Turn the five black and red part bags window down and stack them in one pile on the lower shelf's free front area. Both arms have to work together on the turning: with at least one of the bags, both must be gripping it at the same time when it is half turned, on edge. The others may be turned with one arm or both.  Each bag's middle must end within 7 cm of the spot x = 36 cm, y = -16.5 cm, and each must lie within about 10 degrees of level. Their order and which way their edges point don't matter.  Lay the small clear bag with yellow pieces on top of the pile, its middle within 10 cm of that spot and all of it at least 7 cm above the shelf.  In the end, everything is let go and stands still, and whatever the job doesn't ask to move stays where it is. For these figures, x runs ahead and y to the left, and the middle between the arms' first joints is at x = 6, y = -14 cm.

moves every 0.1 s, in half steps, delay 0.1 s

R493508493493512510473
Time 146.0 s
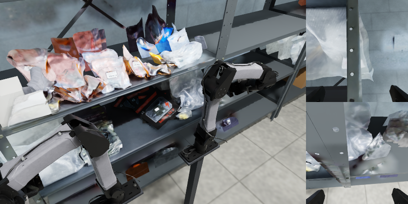C538 R607665492465558574587491548092 L394664350453556568416497445092

R485514487486524517473
R450530467477540530485
R418534453472550537500
R394542443470560543500
R390548445468564546500
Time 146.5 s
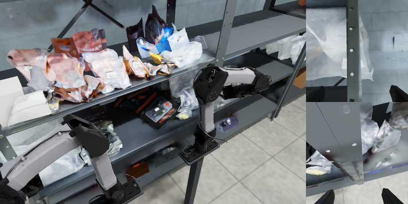C538 R595672484470562572595513528065 L394664350453556568416497445092

R392560456467562548500
R398566468467558548500
R404568480467552548500
R412564490470548547500
R421558498471542545500
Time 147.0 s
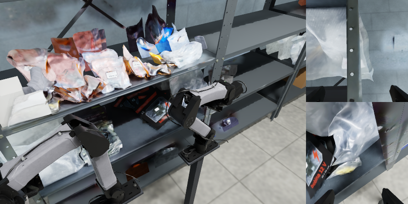C538 R568686476471569566591541497065 L394664350453556568416497445092

R427552503472540544500
R430544510475538543500
R430540512476538542500
R430530517479538541500
R431522522483538542500
